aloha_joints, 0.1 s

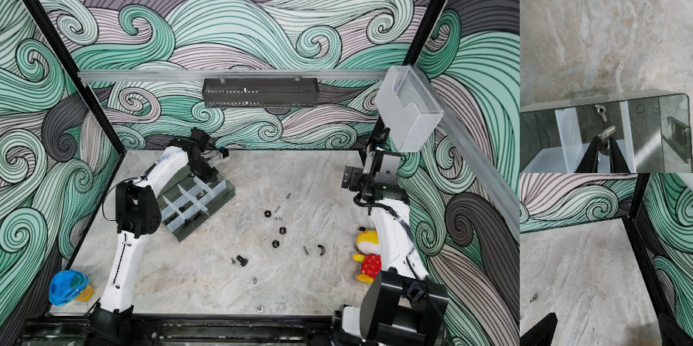R joints -14 78 66 -27 -3 -2, 400 -400 245, 76 -15 -64, -20 -98 0, 92. L joints -16 146 137 -63 10 30, 530 114 73, 23 -26 -94, -75 -66 0, 10. Camera -109 -85 866, 64 1 -76, 1 -100 -1
[-0.287, 2.554, 2.387, -1.106, 0.171, 0.519, 0.11, -0.250, 1.366, 1.149, -0.467, -0.044, -0.032, 1.00]

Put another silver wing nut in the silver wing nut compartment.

[-0.284, 2.537, 2.386, -1.068, 0.214, 0.527, 0.00, -0.250, 1.366, 1.149, -0.467, -0.044, -0.032, 1.00]
